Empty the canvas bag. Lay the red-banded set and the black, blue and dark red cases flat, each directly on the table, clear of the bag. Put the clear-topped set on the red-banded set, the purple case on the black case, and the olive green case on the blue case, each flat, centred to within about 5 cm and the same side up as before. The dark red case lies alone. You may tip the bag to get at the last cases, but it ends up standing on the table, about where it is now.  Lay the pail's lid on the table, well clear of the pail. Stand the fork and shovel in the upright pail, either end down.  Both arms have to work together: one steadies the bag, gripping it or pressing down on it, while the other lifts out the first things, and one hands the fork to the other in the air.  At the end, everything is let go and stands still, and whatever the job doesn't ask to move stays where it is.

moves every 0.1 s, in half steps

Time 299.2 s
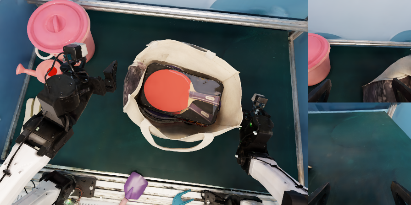C575 R587686295526549583596496472097 L459636310527533590596490475098

L484490518494496501489
L468480536486492500489
L452472552480486500482
L445468557478484501487
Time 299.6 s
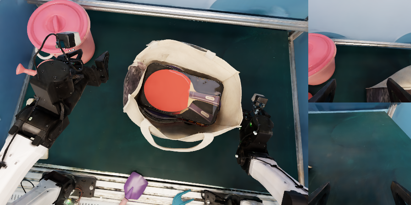C575 R587686295526549583596496472097 L454632316522538590598489481078

L442488551472484503480
L440508550468484506487
L437522546465484508481
L437524544465484508487
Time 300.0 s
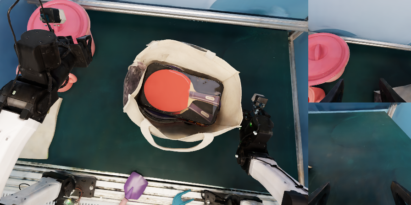C575 R587686295526549583596496472097 L445630326512550586599490493053

L435520544465482508487
L433518543467482508494
L430520541467482508495
L428522539465482508500
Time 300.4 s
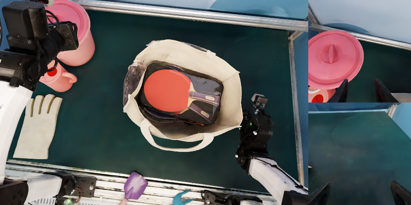C575 R587686295526549583596496472097 L436630335502562578600492504043

L428528537465482508500
L431532533465482508500
L449532514471486508500
L457540507471488508495
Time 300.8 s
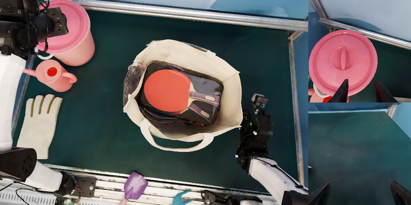C575 R587686295526549583596496472097 L428632342495572569599495512042

L462542503473490507495
L461538509477490507500
L463536507479490507500
L466532504481492506500
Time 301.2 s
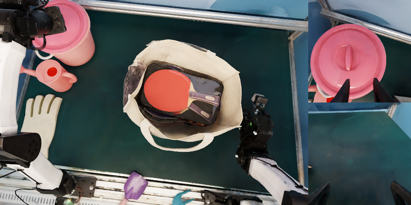C575 R587686295526549583596496472097 L424636345492578562599498516038

L472526501485492506500
L474524501487492506500
L474522501487494506500
L474520505489494505500
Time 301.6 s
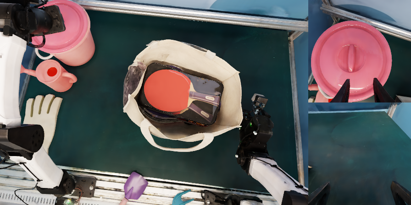C575 R587686295526549583596496472097 L422638346491581558598499517038

L474520505489494505500
L476522501489494505500
L480518498491494505500
L483514496493496505500
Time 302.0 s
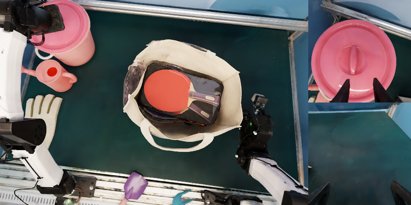C575 R587686295526549583596496472097 L421640347490583555598500519038

L485508496495496505500
L486506498497496504500
L484506500497496504500
L486506500497496504500
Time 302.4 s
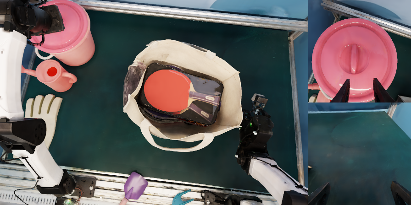C575 R587686295526549583596496472097 L421640347489583554598501519038

L486506500497496504500
L492506499
L496504499
hold
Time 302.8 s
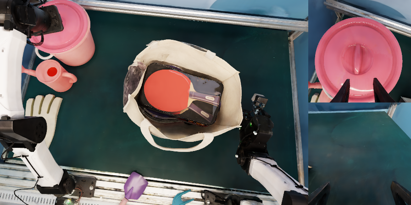C575 R587686295526549583596496472097 L419641347487584553598503521038

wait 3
L495504521506502499500
L489508542510504499500
L482512563516506500500
L481512575518510500500
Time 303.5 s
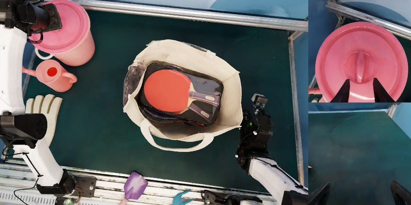C575 R587686295526549583596496472097 L416643351486583554598503521038

L490524564512510499500
L496534551506510497500
L503538528500508498500
L508540513498506498500
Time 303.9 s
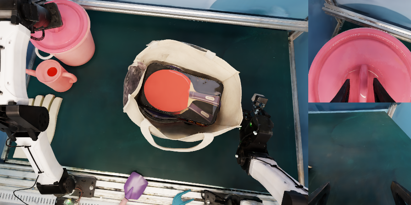C575 R587686295526549583596496472097 L414650357486583555598503520038

L509536505498506498500
L510538499496506497500
L510516499500506498462
L509516495498506496462
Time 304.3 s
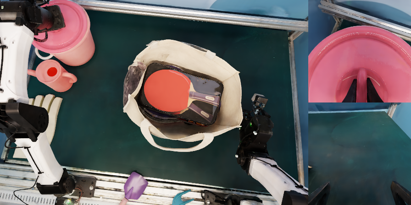C575 R587686295526549583596496472097 L414653358487582555598503519013

L509516491496504499484
L507516489494504497492
L507516489494504497493
L507516489494504497493
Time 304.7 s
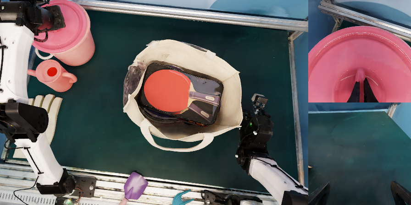C575 R587686295526549583596496472097 L414653358487582556598503519008

L507516489494504497493
L505496489496504499494
L504478487
L505464479498502498494
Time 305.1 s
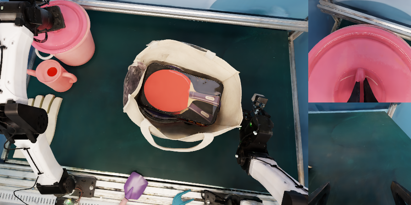C575 R587686295526549583596496472097 L415652357488583555598502518007

L505454475502502500494
L502460482
L500460486506500501494
L501460490508498501494
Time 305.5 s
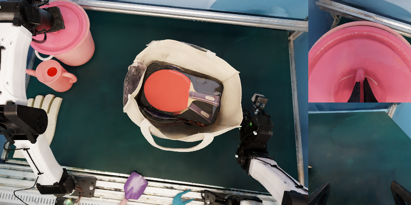C575 R587686295526549583596496472097 L415652356489584553599502517007

L501460492508498501494
L501460492508498501494
L499462492508498501494
L499462494508498501494
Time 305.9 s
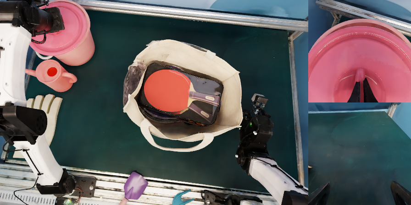C575 R587686295526549583596496472097 L415651354489584553599502517007

L500464498508498501494
L499472508510498501494
L497480512508498501494
L497484512508498501494
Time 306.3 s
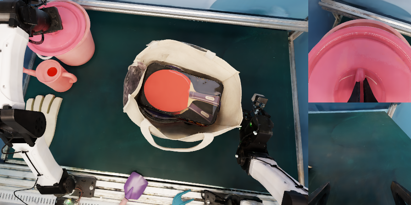C575 R587686295526549583596496472097 L415649353489584554598503517007

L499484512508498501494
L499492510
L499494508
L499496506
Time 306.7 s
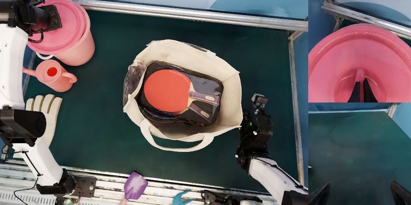C575 R587686295526549583596496472097 L414647354488582556598503518004

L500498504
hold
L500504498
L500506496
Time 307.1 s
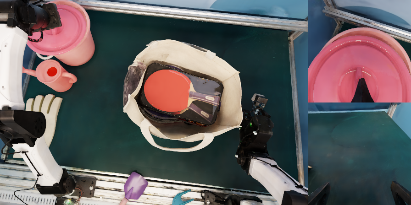C575 R587686295526549583596496472097 L414647355488581557598502518000

L500500500500500500500
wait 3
L495506493496504499533
L492510485490508499533
L496518484490508499523
L496526482490510499500
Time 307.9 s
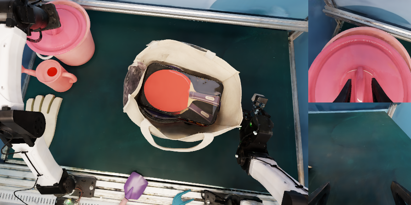C575 R587686295526549583596496472097 L414646354488581557598502518033

L498534486490508499500
L501536490492508497500
L502530498496506499500
L502528500498506498500
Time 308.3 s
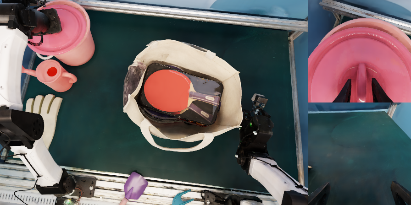C575 R587686295526549583596496472097 L414651353488584554599503516033

L502524500
L502524502
L502518502
L502516500498506498500
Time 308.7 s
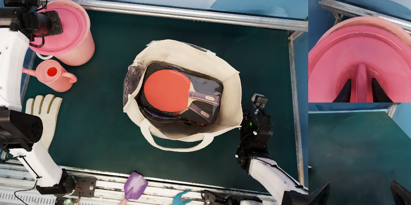C575 R587686295526549583596496472097 L413652353488583555599503516033

L502516500496506499500
L502516498496506499500
L502516498496504499500
L502518498496504499500
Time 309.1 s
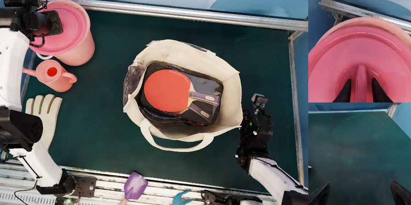C575 R587686295526549583596496472097 L414652353489583555599503516033

L502516498496504499500
L500516496494504499500
L500516496494502499500
L500516496
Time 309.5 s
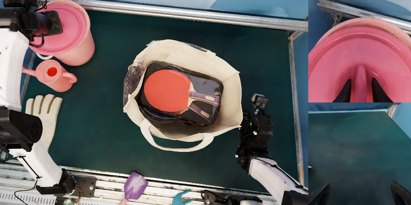C575 R587686295526549583596496472097 L413652353490582556599503514033

L500514496
L500514496
L500514496
L500514496
L500514496
L500514496
L500514496
L500514496
L500512496
L500512496
L500512496
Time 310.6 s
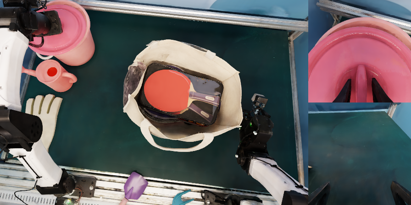C575 R587686295526549583596496472097 L413652353490583555599503514033

L500512498
L500510498
L500510498
L500510500
L500510500
L500510500
L500508500
L500508500
L500508500
L500508500
L500508500
L500508500
L500508500
L500508500498500500466
L500508500498500500466
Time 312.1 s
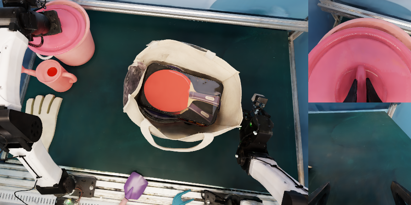C575 R587686295526549583596496472097 L413652353490583556599503514012

L508508499498502498486
L504508498498500498492
L501506496498500500493
L501508496498500500493
L501498496
L501490496
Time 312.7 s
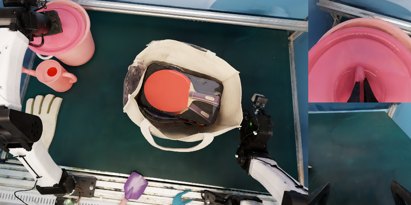C575 R587686295526549583596496472097 L413652353490583555599502514008

L501478496
L501470494
L501456490
L500444486
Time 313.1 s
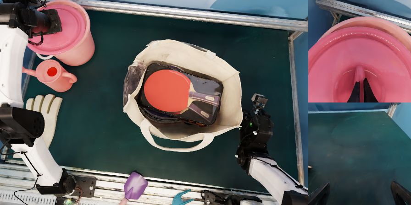C575 R587686295526549583596496472097 L413652353490585552599503514007

L501444488
L501446490506500501494
L501448496510500501494
L500448500512500501494
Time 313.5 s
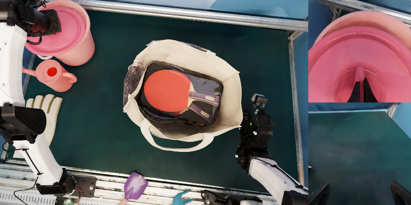C575 R587686295526549583596496472097 L413651351490587549599503514007

L500448502514500500494
L500450504514500500494
L501450506516500500494
L501450506516500500494
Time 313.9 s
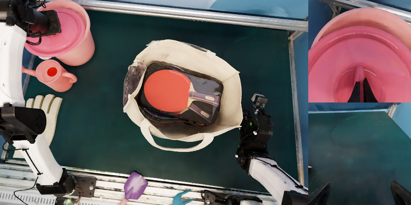C575 R587686295526549583596496472097 L414651350491588547599503513007

L499452510516500500494
L499452510516500502494
L499454510516498502494
L499464508512498501494
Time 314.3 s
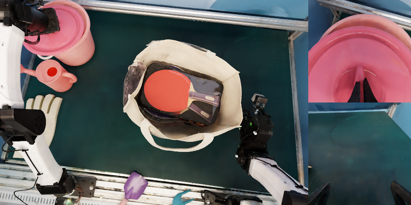C575 R587686295526549583596496472097 L414647351491586551599502513007

L499476506510498501494
L499492506
L498504502
L500512500
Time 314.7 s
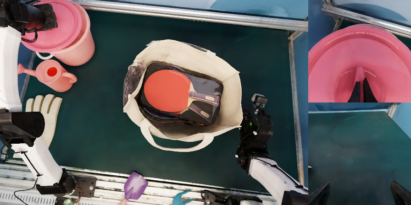C575 R587686295526549583596496472097 L414644352491583555599502514007

L500514498
L500512498
L500508500
L500508500
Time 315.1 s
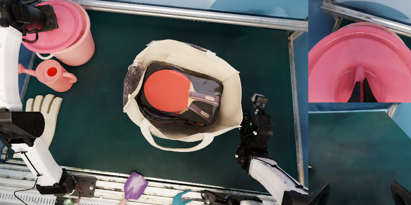C575 R587686295526549583596496472097 L414645352491583554599502514007

L500504500
L500504500
hold
L500504500
L514494482502506502495
L528484464504512501495
L535476443506516503495
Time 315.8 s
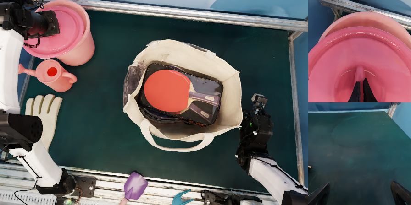C575 R587686295526549583596496472097 L415648347491586551599503513006

L545452442516520502495
L545454440518522502495
L543466438514522502495
L543482438510520503495
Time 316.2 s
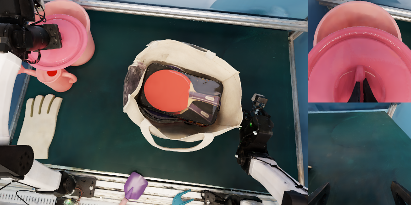C575 R587686295526549583596496472097 L420644334493583556600504506006

L543492436508520501495
L542496434506520501495
L540492433508520501495
L540492433508520501495
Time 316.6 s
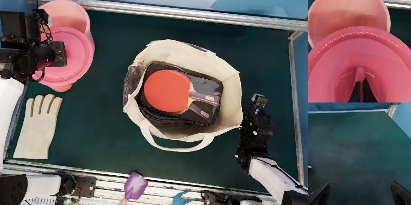C575 R587686295526549583596496472097 L425644321496582557600505499006

L540496431506520499495
L538500429506520499495
L538504429504518500495
L537508427504518500495
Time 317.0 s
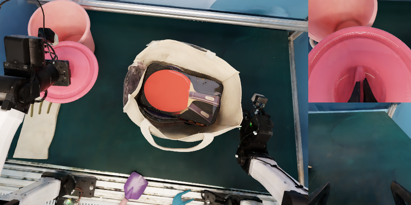C575 R587686295526549583596496472097 L429645308500581558599506491006

L538510429504518500495
L533514427504518500495
L531516428504518501495
L532518432504520500495
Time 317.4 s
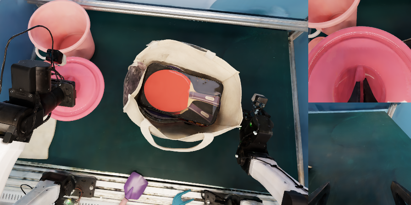C575 R587686295526549583596496472097 L434648295505581559598506483006

L532522434506520499495
L531528438506522499495
L533534440506524499495
L528544448506524497495
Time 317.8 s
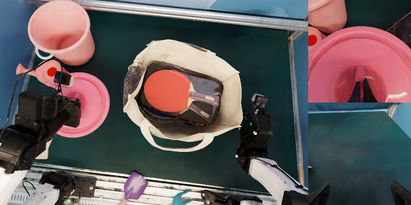C575 R587686295526549583596496472097 L437653283512579560596506474006

L523554455504524498495
L516564466501524496495
L513570472500524496495
L512572482500524496495
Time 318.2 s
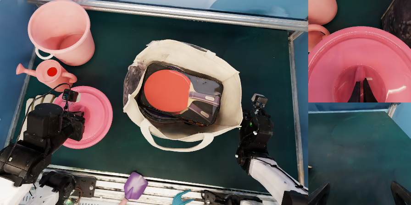C575 R587686295526549583596496472097 L437665275517580558594505466006

L507574489500524496495
L505572495500522496495
L504572498501522496495
L502568502501522496495
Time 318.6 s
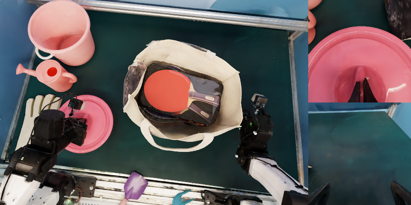C575 R587686295526549583596496472097 L434679272520582553592504460006

L500564504503520496495
L505538507505518495495
L509530509506514497495
L509528509506510497495
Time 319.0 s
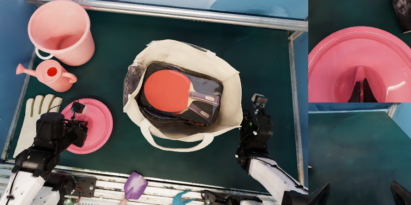C575 R587686295526549583596496472097 L433687272522582553590504457006

L507522507504508498495
L506528501500508498495
L508524501498506496495
L508526499498506496495
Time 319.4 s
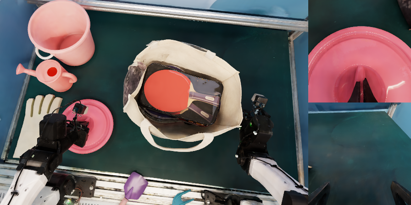C575 R587686295526549583596496472097 L432692272521582553590504457006

L508520497498506496495
L508516499498506496495
L510514499498506496495
L510520497498506496495
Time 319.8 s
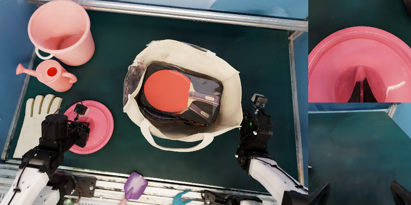C575 R587686295526549583596496472097 L432694272521583552590504457006

L509522493496506497495
L509524493496506497495
L507522491494506497495
L507518489494506497531
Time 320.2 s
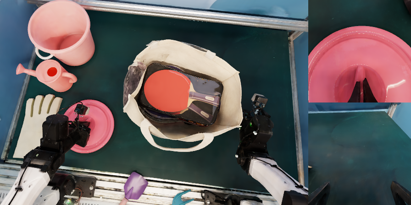C575 R587686295526549583596496472097 L432695272521582554590505457010

L506516487492506497531
L506514487492506497522
L507512489494506497500
L509512489494506497500
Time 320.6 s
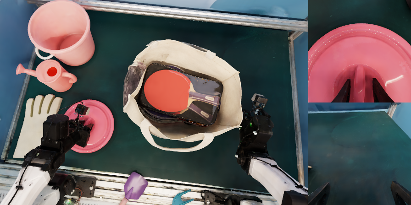C575 R587686295526549583596496472097 L432696272522582552590504457036

L507512489494506499500
L505510489494504499500
L503508490
L503508490
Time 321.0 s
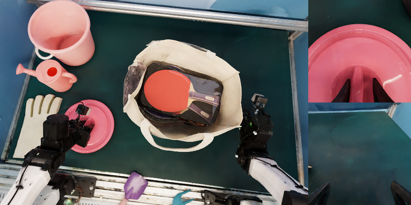C575 R587686295526549583596496472097 L433696272524582552589503455036

L501508492
L499508492
L499506492
L499506492
L499506492
L499506492
L499506492
L499506492
L499506492
L499506492
L499506494
L500504496
L500504496
L500502496
L500502496
L500504496
L498504496
L498502496
L500502496
L500502496
L500502496
L498502498
L500464502502504502500
L503426506506506503500
L511406495511522509500
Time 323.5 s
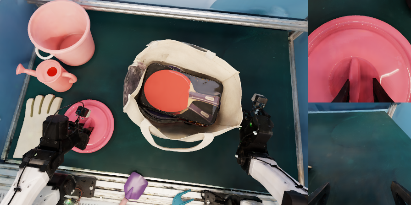C575 R587686295526549583596496472097 L433694268523586546589501453036

L520388502524534513500
L528398499530546516500
L529418490528550519500
L526440485527550521500
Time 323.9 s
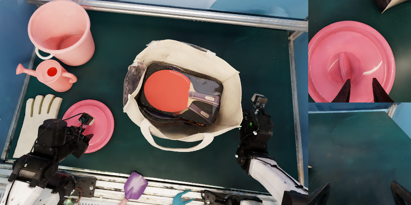C575 R587686295526549583596496472097 L435686262527586543576508435036

L525448487527550521500
L526450495531550520505
L524450499532550518505
L527450503534550516500
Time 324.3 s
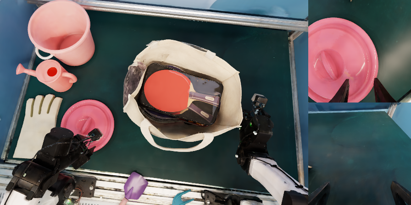C575 R587686295526549583596496472097 L436686254529589535554515417040

L527450505534550514500
L531450506536550512500
L531448506535550510500
L533446508537550508500
